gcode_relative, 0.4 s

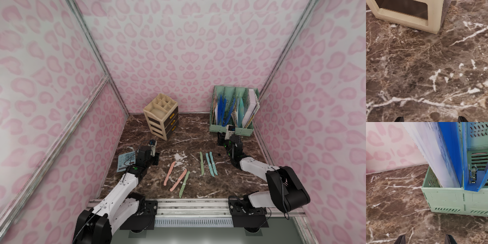R 402 -205 161, 94 16 -30, 8 -96 -27, 35. L 285 239 119, 73 -13 -67, -20 -98 -3, 46. Camera -93 40 898, 63 2 -77, 0 -100 -2

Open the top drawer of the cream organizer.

T1 G91 G1 X9.2 Y43.8 Z6.3 A6.7 B3.8 C3.3 S34.1
T2 G91 G1 X-36.4 Y-27.6 Z9.0 A-0.1 B3.6 C-4.0 S46.2
